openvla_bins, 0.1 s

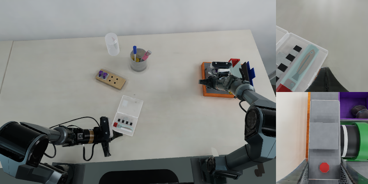R 361 -48 887, 3 -10 99, 100 6 -2, 36. L -82 190 803, 77 11 63, 18 91 -38, 0. Camera 860, -1 -39 -92

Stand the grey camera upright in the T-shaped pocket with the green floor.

127 128 128 127 127 130 0 128 128 128 128 128 128 0
